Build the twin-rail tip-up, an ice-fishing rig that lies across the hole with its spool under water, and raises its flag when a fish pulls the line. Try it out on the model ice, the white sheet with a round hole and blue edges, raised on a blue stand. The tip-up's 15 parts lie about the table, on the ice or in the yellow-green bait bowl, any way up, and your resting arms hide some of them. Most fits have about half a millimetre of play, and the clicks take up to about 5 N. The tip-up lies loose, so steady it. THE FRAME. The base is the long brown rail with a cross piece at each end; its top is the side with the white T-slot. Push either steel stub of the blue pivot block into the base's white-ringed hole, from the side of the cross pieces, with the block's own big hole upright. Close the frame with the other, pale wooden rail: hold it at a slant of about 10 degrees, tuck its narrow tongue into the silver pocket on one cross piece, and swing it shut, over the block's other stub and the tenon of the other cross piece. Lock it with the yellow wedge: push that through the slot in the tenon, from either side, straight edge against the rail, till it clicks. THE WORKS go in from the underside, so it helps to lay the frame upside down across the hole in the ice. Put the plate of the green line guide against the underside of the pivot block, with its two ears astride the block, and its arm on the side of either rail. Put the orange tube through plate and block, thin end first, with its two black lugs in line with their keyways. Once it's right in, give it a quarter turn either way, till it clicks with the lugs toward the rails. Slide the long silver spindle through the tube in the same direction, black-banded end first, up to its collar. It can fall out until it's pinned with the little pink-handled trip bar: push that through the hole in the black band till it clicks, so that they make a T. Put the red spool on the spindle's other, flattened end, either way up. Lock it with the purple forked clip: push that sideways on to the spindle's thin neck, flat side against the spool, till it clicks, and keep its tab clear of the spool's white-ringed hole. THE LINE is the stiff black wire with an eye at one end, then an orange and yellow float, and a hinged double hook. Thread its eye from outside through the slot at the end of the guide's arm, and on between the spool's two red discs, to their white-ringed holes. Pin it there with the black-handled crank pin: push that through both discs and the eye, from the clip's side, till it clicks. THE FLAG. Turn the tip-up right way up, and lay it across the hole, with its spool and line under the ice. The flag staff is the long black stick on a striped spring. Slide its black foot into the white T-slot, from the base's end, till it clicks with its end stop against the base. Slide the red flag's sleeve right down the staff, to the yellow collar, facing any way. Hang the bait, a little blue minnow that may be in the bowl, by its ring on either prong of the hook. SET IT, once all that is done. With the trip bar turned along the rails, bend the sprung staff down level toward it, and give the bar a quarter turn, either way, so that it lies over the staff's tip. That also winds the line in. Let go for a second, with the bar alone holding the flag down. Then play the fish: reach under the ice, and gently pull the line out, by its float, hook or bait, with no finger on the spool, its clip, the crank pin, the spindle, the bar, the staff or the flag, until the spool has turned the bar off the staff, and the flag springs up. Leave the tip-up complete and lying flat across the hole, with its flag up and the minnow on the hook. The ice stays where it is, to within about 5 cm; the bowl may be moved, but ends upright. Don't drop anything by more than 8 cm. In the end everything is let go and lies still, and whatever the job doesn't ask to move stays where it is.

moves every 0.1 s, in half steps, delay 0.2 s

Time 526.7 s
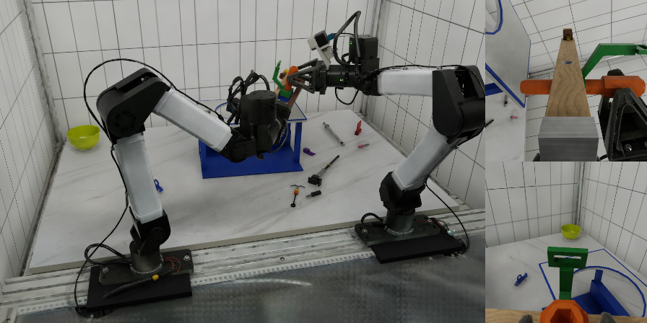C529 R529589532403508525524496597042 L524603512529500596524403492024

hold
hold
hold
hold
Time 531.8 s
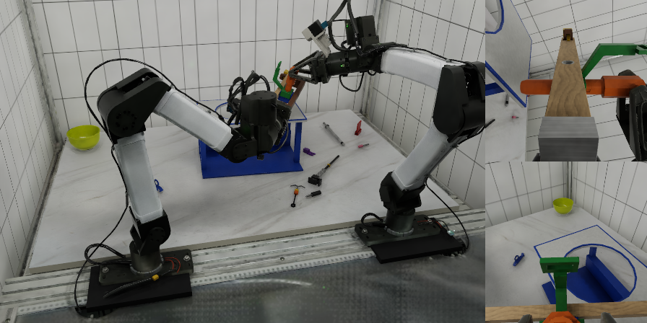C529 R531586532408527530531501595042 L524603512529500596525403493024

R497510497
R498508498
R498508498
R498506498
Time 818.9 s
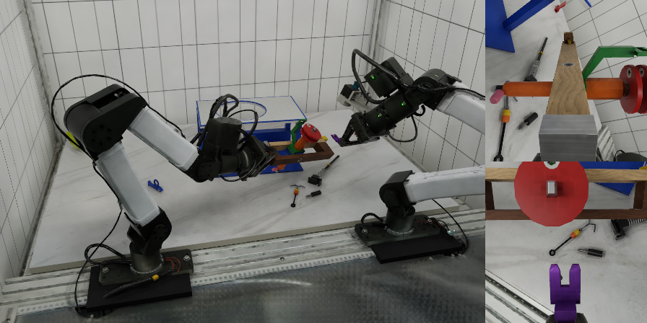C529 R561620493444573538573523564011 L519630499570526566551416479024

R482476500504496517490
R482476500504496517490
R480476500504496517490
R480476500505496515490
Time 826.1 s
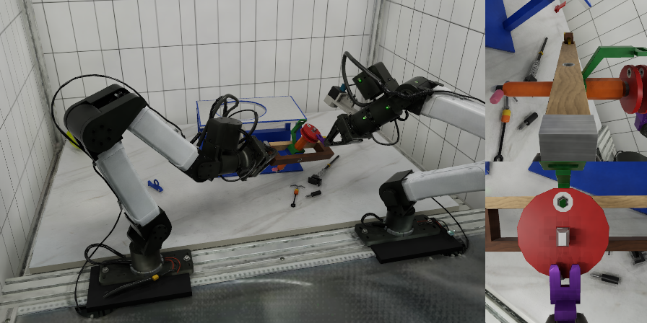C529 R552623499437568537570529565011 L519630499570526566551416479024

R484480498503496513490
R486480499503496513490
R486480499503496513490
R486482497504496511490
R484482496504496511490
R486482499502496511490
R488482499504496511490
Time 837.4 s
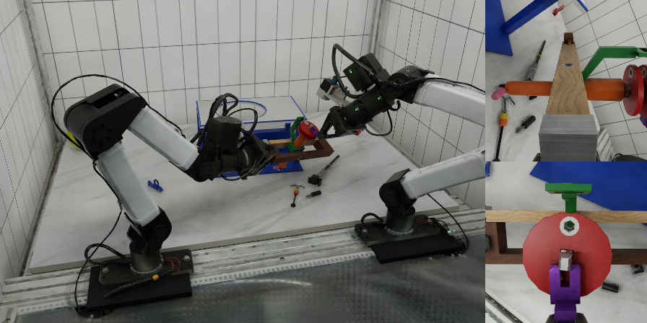C529 R548619501440571537570526566011 L519629499570525567550416479024

R508510502499504496490 L498506498
R508510502499504496490 L498506498
R506510499499504496490 L498506498
R506508499 L498506498
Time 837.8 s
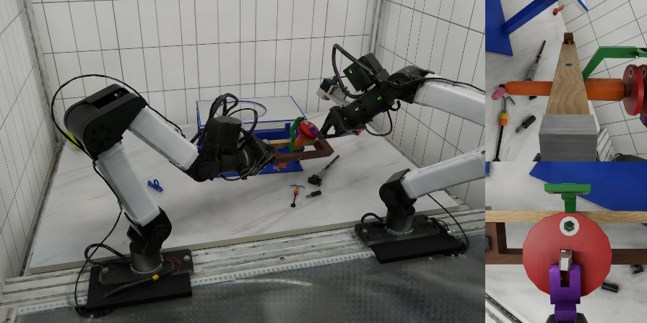C529 R548619501440571537571525566011 L519630499570525567550416479024

R504508499 L498506498
R504506499 L498506500
R502506498 L498504500
R502506498 L498504500
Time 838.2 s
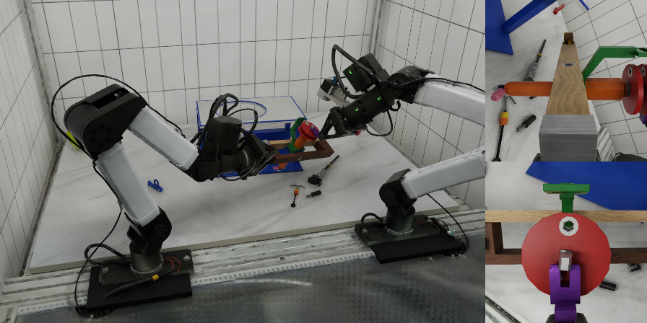C529 R549620501441571538572525565011 L519630499570525567550416479024

R503508495 L498504500
R505508489499502496490 L498504500
R504510491 L498504500
R503512495 L498504500
R504510499
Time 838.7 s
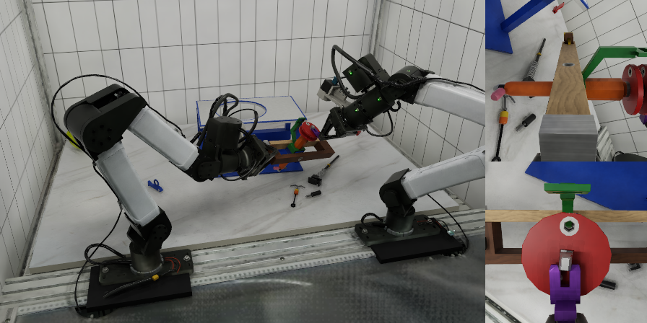C529 R549620500442572538572523565011 L520630499570526566550416479024

R503510497
R503510497
R503510497
R503510497
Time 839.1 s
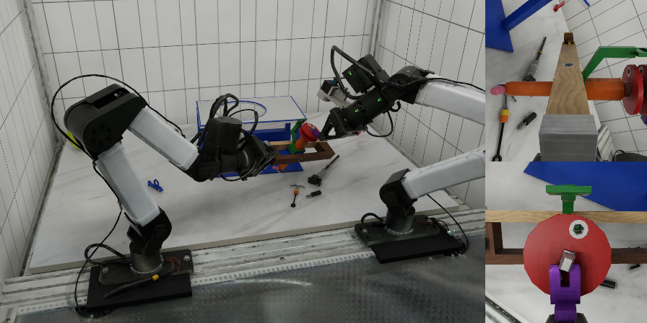C529 R549620501442572539573524565011 L520630499571526566550416479024

R503510497
R503510497
R503510497
R502508498
R502506498
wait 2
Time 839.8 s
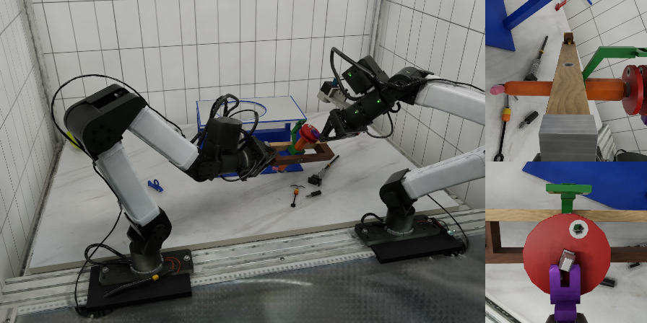C529 R549621501443572539573523564011 L520631499570527566551416480024

hold
hold
hold
hold
hold
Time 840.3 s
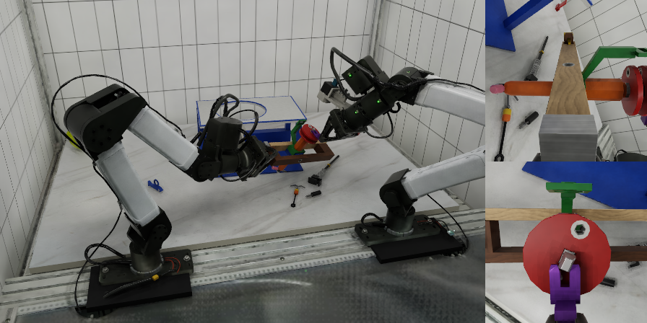C529 R549621500443572539573523564011 L519631499570527566551417480024

hold
R504502493502500500490
R507504489502502500490
R509504486503504503490
R510504490
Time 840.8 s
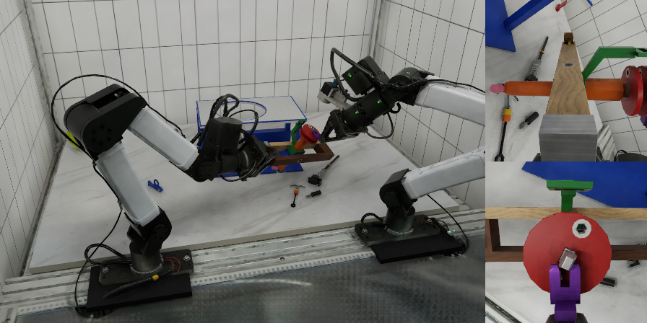C529 R549621500443572538573523565011 L519631499570527566551417480024

R509504496502506500490
R508504500500506498490
R504502501
R504502501
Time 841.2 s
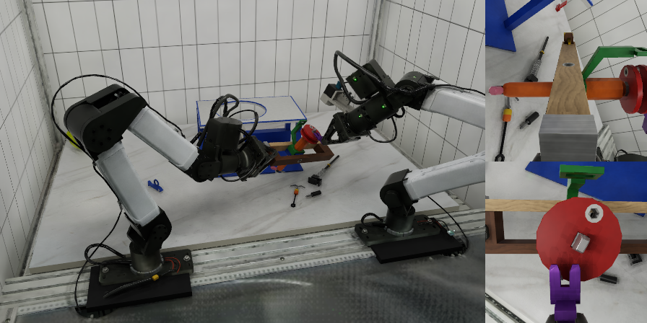C529 R550621498441571540572524565011 L519631499570527566551417480024

R504502501
hold
hold
hold
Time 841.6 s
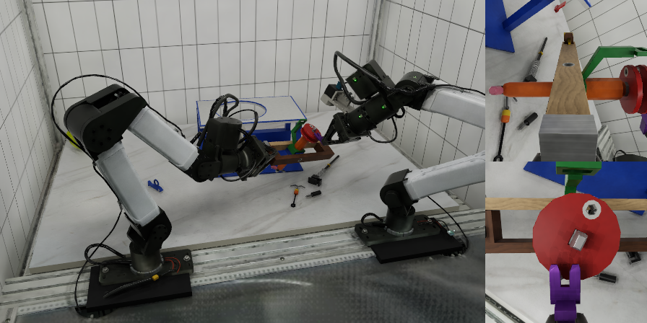C529 R551621498442571540573524564011 L519630499570526566551416479024

hold
hold
hold
hold
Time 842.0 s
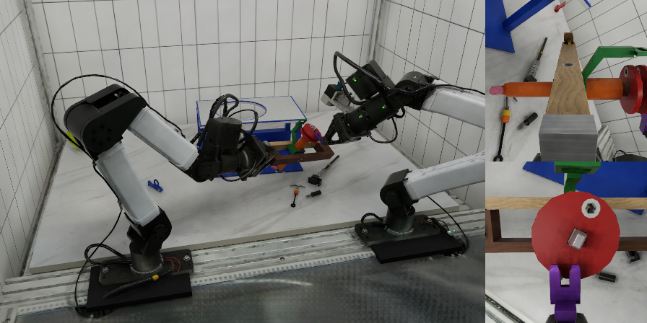C529 R551622498442571540573523564011 L519630499570526566551416479024

hold
hold
hold
hold
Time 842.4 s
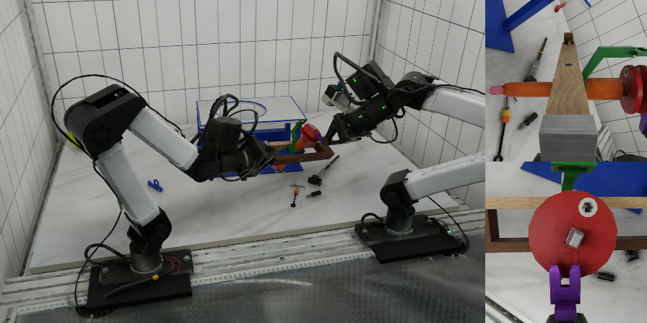C529 R551622498443571541574523564011 L519630499570526566551416479024

hold
R499500506499498504490
R498502510496496507490
R495502513495492511490
R489498512495488513490
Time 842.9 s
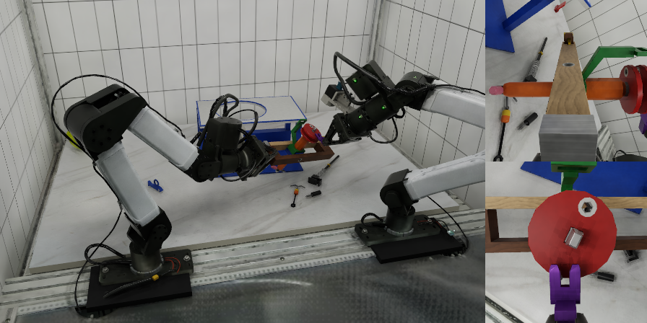C529 R552622499443572541575524562011 L519630499570526566551416479024

R483492504499484512490
R480488498502484511490
R480490496502486509490
R484492498503490507490
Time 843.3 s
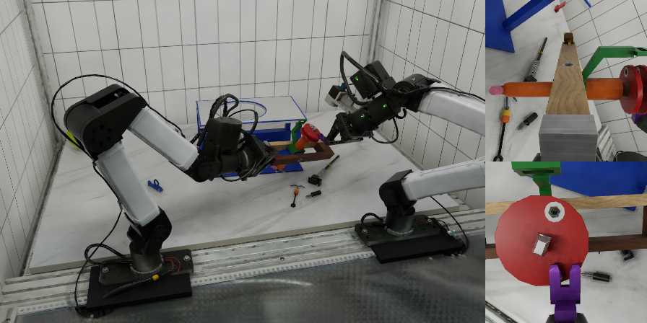C529 R553623501441571539574528561011 L519630499570526566551416479024

R486492499503492505490
R487492501503492505490
R489492502503494505490
R489492502503494505490
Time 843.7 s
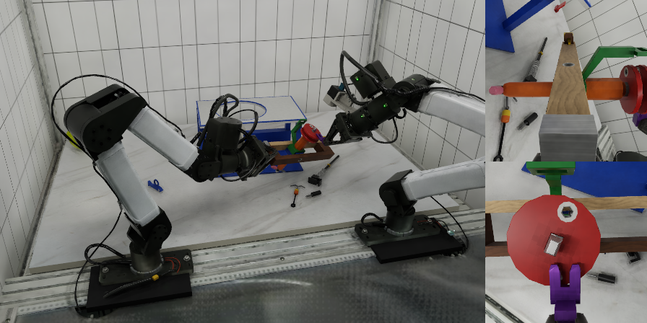C529 R552623500440571537572529563011 L519630499570526566551416479024

R489492502503494505490
R489492502503494505490
R489492502503494505490
R489492502503494505490
R489492502503494505490
R489492502503494505490
R489492502503494505490
R489492502503494505490
R491494502503496505490
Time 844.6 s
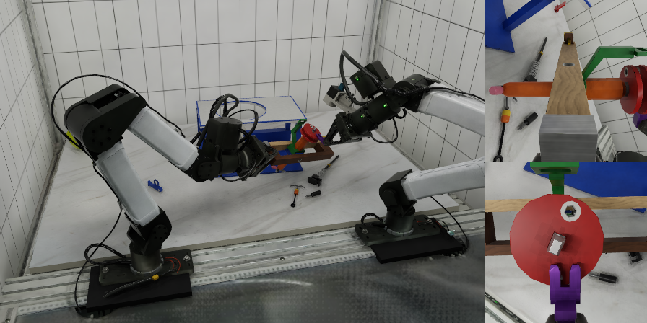C529 R552623500439570537571529564011 L519630499570526566551416479024

R493496503
R497500503
hold
hold
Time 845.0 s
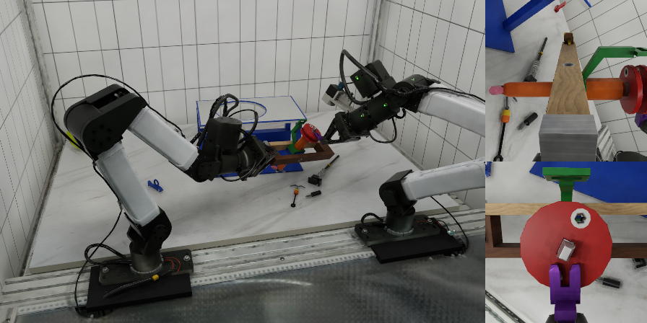C529 R551622500437569536570529565011 L519630499570526566551416479024

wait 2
R498502502
R495506503
R495504505
R497502505
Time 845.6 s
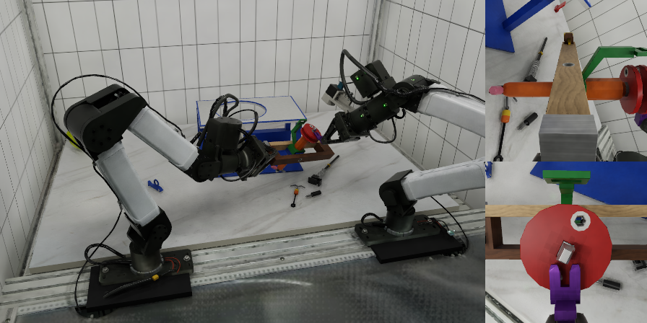C529 R550622501437568536570529566011 L519630499570526566551416479024

R497500503
hold
hold
hold
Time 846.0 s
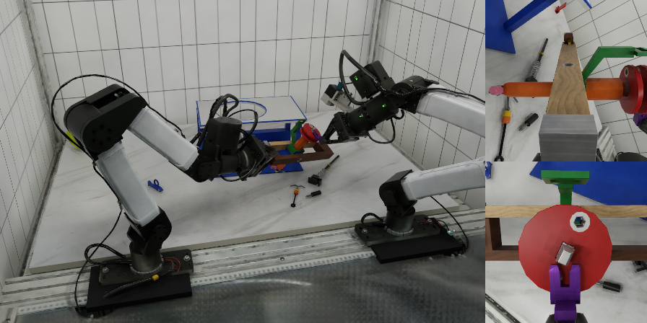C529 R550623501437568537570529566011 L519630499570526567551416480024

R495498505
R493496511
R491494512
R491488512 L504496499
R494486509 L504494499
R497484505 L506492499
